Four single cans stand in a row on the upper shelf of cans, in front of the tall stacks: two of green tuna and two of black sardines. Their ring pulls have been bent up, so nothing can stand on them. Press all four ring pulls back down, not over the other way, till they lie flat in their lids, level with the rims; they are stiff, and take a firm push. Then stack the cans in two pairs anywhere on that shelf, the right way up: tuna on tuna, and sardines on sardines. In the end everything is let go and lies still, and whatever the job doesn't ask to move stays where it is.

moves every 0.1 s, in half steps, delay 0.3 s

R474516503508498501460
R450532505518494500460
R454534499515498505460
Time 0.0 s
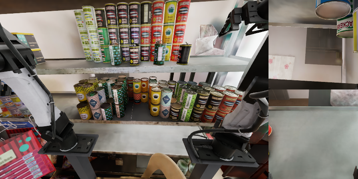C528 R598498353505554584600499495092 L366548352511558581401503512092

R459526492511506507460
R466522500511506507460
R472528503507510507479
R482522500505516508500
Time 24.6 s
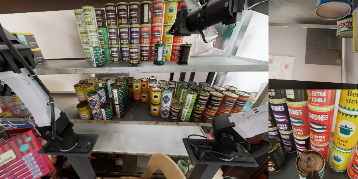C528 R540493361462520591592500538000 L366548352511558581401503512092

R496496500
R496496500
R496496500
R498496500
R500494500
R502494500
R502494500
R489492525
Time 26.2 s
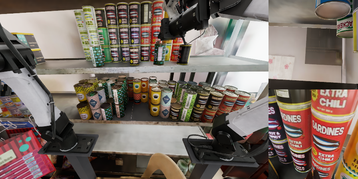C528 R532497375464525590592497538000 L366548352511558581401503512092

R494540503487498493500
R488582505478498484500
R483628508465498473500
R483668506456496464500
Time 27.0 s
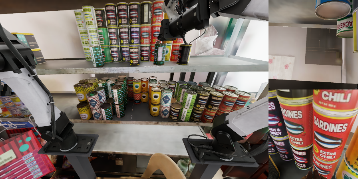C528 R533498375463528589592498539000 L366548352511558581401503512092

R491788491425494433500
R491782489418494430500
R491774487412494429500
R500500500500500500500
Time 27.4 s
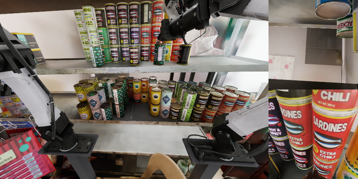C528 R533499375463528588592499539000 L366548352511558581401503512092

R500500500500500500500
R500494500
hold
R498508504490498497500
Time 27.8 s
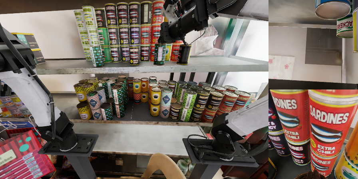C528 R533502376465533588592498538000 L366548352511558581401503512092

R499520510479496494500
R491580511468494481500
R483642508457494472500
R484690500448494461500
R489738493436494450500
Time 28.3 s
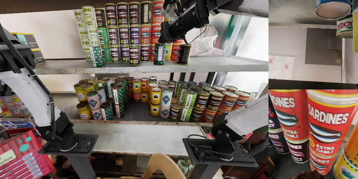C528 R534502377464538585592498539000 L366548352511558581401503512092

R491730493439494452500
R491726493441494452500
R492668499456496464500
R492610503474498479500
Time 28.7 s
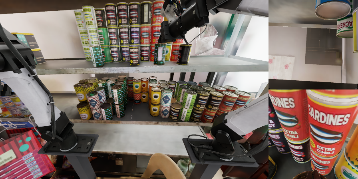C528 R534502377463538585592499540000 L366548352511558581401503512092

R500532500495500494500
R510458497515502510500
R520448484526504513500
R527442471534504517500
R564466443525508509500
R591490428510510501500
R608506432502512498500
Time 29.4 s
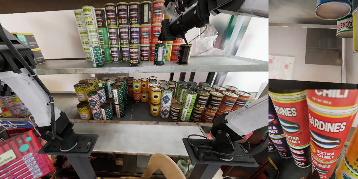C528 R535497376461527588592501540000 L366548352511558581401503512092

R611510444500510498500
R599510466500508498500
R580506478
R553510486498490498500
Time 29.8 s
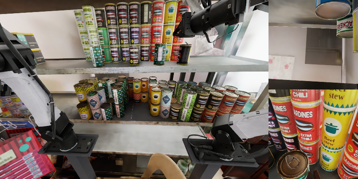C528 R553495364467523592594500534000 L366548352511558581401503512092

R533510485498482498500
R498506482500474500500
R474502483500472502500
R468502485500476502500
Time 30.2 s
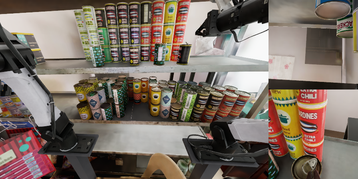C528 R571496362478524595597500523000 L366548352511558581401503512092

R479502490500486500500
R489502493500492500500
R493502495
R493500495
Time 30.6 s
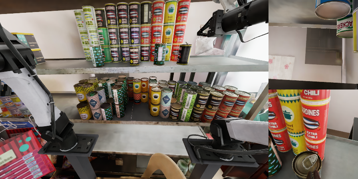C528 R569496360469523592595500532000 L366548352511558581401503512092

R495500494
R496500496
R498500496
R498500496
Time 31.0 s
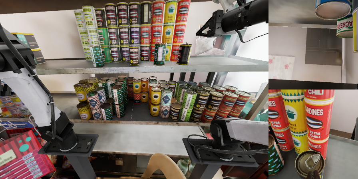C528 R568496360467524592594500533000 L366548352511558581401503512092

R498500496
R498500496
R496500496
R498500496
R498500496
R498500496
R498500496
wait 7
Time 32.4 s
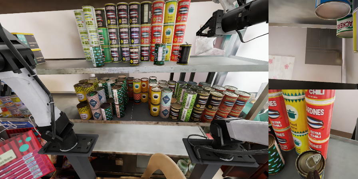C528 R568496360467523592594500534000 L366548352511558581401503512092

hold
hold
R500502502
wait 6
R487498528
R475494553
R472494575
R477498585496508498500
R490498557496510498500
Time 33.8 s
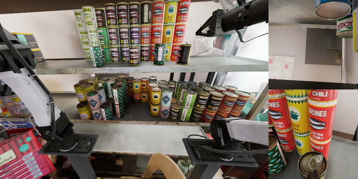C528 R565495362464522591593499538000 L366548352511558581401503512092

R503494526498508500500
R511492505498508500500
R508498497494506499500
R506514499490506497500
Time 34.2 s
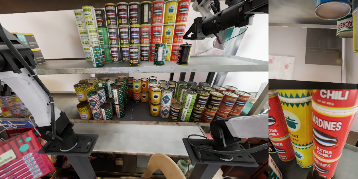C528 R561500374465530589593499537000 L366548352511558581401503512092

R506526503485506495500
R505564508473504493500
R503598514463504490500
R501638514448504485500
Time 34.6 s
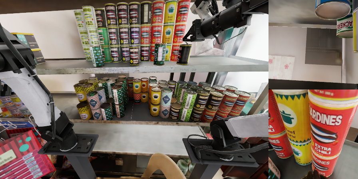C528 R561501373466532588593499537000 L366548352511558581401503512092

R501676512434504481500
R505692508429504479500
R505714506421504478500
R506728503417504474500
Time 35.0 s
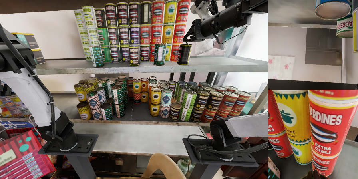C528 R561501373466533588593499537000 L366548352511558581401503512092

R506740499411504473500
R506740499411504475500
R508736499413504475500
R512714499423506476500
R512716497421506476500
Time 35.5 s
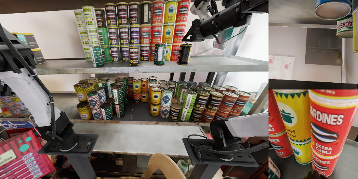C528 R560504374464538585592500538000 L366548352511558581401503512092

R512716497421506476500
R514716497421506476500
R514716497421506476500
R512716497421506476500
R506652501446508482500
R501590508470508487500
R504524504494508497500
R506458497517508506500
R516448476523506510500
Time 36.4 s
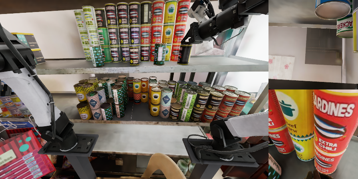C528 R560504374465538586593500538000 L366548352511558581401503512092

R523438455529506511500
R538454426521504510500
R547472409513504507500
R530492437
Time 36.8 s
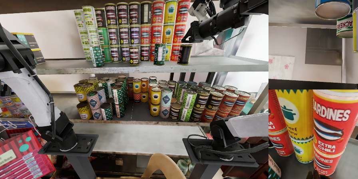C528 R561500371465531589593499537000 L366548352511558581401503512092

R505494471
R494500497
hold
hold
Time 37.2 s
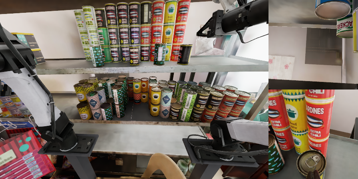C528 R567496359468523592594500533000 L366548352511558581401503512092

hold
R498524500500506498540
R496546498500512500540
R504556496502522500540
R520552498504534504540
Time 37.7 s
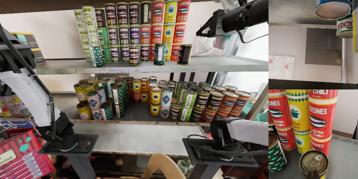C528 R566497359466524591593500535017 L366548352511558581401503512092

R528552513506542503534
R531556529507546505514
R531546547504540504500
R527532551502530504500
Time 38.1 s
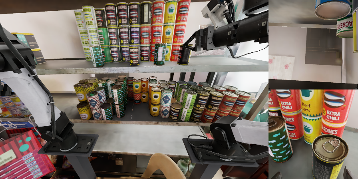C528 R561509357467524591594498535080 L366548352511558581401503512092

R517518548502518504500
R508514533500510502500
R497514526
R495508525
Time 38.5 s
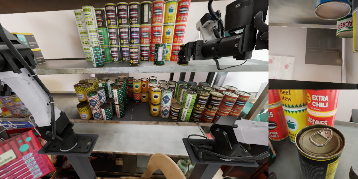C528 R564515365482521596598499519082 L366548352511558581401503512092

R497508526
R496510523
R496508521
R496506519
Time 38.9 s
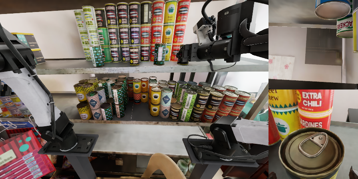C528 R564517369483522596598499517082 L366548352511558581401503512092

R496506519
R496506519
R497504514
R499502508
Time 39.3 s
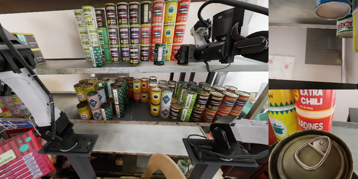C528 R563519372483522596598499518082 L366548352511558581401503512092

R500498504
R502496504
R502496504
R502496504
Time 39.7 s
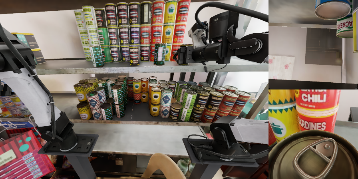C528 R563520373482522596598499518082 L366548352511558581401503512092

R502496504
R502496504
R502498504
hold
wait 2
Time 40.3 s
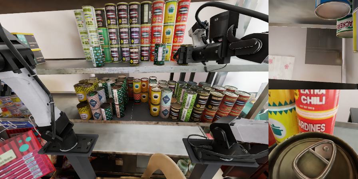C528 R563519373483522596598499518082 L366548352511558581401503512092

hold
R500500500500500500460
R500500500500500500460
R500500500500500500460
R500500500500500500460
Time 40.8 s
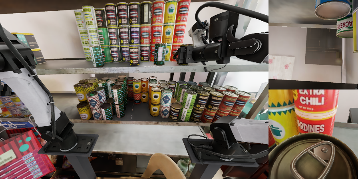C528 R563519373483522596598499518061 L366548352511558581401503512092

R500500500500500500460
R500500500500500500460
hold
hold
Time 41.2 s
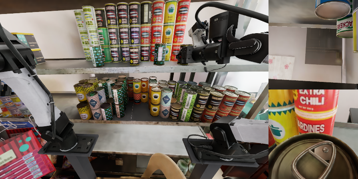C528 R563519373483522596598499518052 L366548352511558581401503512092

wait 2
R490460483
R480420466
R467408449504498502490
R466400443513502511490
R487414451515510512490
R491420457514516515490
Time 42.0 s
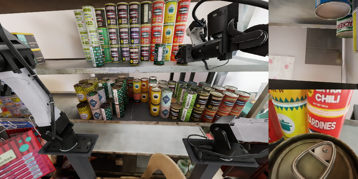C528 R557517369478528593597495524052 L366548352511558581401503512092

R487422457513518513490
R486424461512516515490
R471410475514516517490
R452394487516514520490
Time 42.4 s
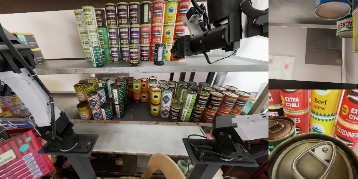C528 R548510360472526593595494530052 L366548352511558581401503512092

R427386498516508520490
R418390505516506516490
R443416508512506515490
R471442507509506511490
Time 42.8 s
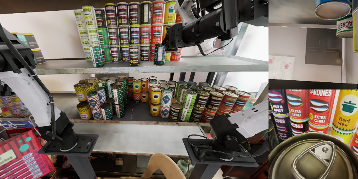C528 R535500357471521594595494530052 L366548352511558581401503512092

R495452507507506511490
R506452503505506512490
R506456503505506512490
R504458502505504512490
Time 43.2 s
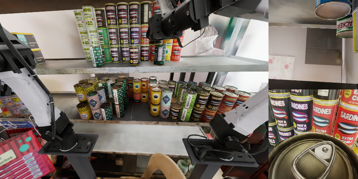C528 R523495359471518594595494530052 L366548352511558581401503512092

R500460502505504512490
R500460502505504512490
R500460504505504512490
R502460504505504512490
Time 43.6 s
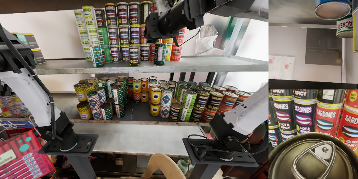C528 R521495360471518594595494531052 L366548352511558581401503512092

R508458501505504512490
R512458501505504512490
R516456500503504512490
R516458498503504512490
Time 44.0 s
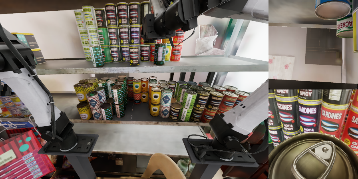C528 R518495360471518594595494531052 L366548352511558581401503512092

R516460498503504512490
R516464498503504512490
R516464498503504512490
R516464498503504510490
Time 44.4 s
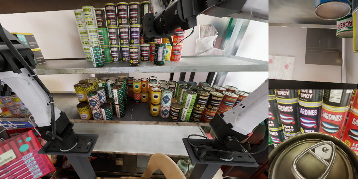C528 R518494360471517594595494531052 L366548352511558581401503512092

R516464498503504510490
R516464498503504512490
R516462498503504512490
R516462498503504512490
R516462498503504512490
R516462498503504512490
R516462498503504512490
R514470499503504510490
R512482501503504506490
R508492499
R508492499
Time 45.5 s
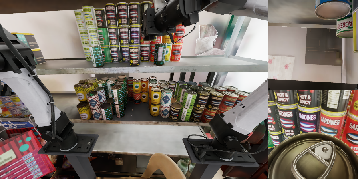C528 R519491360471516594595497530052 L366548352511558581401503512092

R508492499
R508492499
R506492499
R506492499
R506494499
R506494499
R490498517
R473500535
R457506549
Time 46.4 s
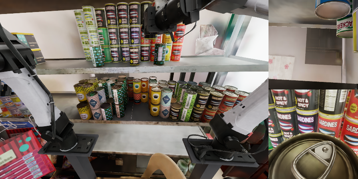C528 R519491360471515595596497529052 L366548352511558581401503512092

R441510550499496494490
R439506551499492494490
R441500550500492498490
R445496548500492500490
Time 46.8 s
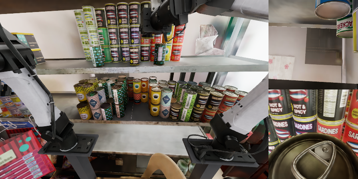C528 R515491368475514596597499525052 L366548352511558581401503512092

R448498542500492500490
R457500531500492498490
R472510517496492496490
R485518506492494497490
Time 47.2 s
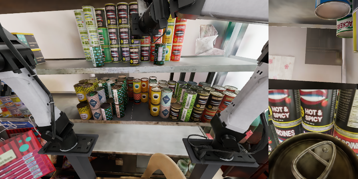C528 R507491376475515596597499526052 L366548352511558581401503512092

R492522501490494499490
R492520501490496501490
R490520501490496503490
R490518501492498503490
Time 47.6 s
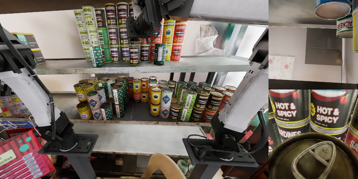C528 R505494378474519595596496528052 L366548352511558581401503512092

R490518501494498505490
R490520503
R492520503
R492522503
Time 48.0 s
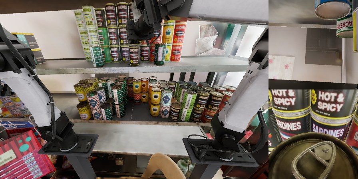C528 R504496378474522594596497528052 L366548352511558581401503512092

R494524501
R494524501
R494524501
R494524501
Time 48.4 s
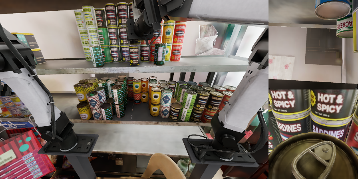C528 R504496378473521594596499528052 L366548352511558581401503512092

R492524501
R494518501
R496514500
R496514500
R496514500
R496514500
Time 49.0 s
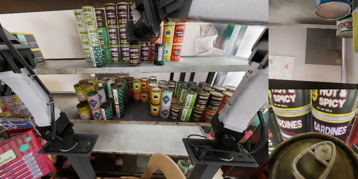C528 R504497378473522594596499528052 L366548352511558581401503512092

R496514500
R498512500
R498512500
R498512500
R498512500
R498512500
R498512500
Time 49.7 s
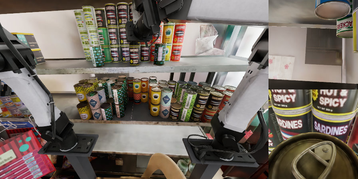C528 R503497378473522594596499528052 L366548352511558581401503512092

R498512500
R498512500
R498510500
R498510500
R498510500
R498510500
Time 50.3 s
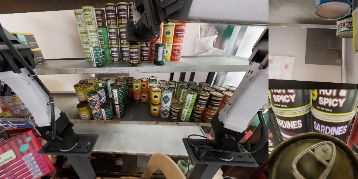C528 R504497378472521594596500528052 L366548352511558581401503512092

R498510500
R498504500500500496531
R498500500500500496531
R498498500500500496525
R498490502
R507490473
R514490444
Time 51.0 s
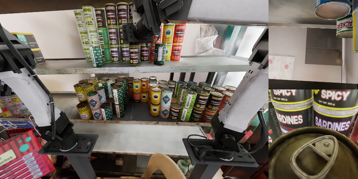C528 R504499378472523593596498529082 L366548352511558581401503512092

R523488429
R534472418505504510500
R542468417507508511500
R540470423507508511500
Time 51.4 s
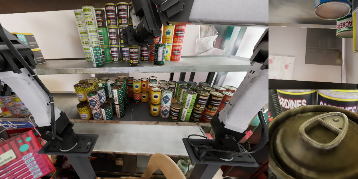C528 R503503372471527592595494531082 L366548352511558581401503512092

R504474441507510511500
R470478459507510509500
R455480471505510510500
R441478472505508510500
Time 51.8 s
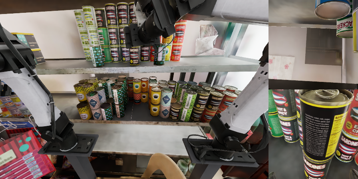C528 R506502359470526592594495533082 L366548352511558581401503512092

R437470470505506514500
R441464474505506514500
R438468484505506512500
R429470495505506514500
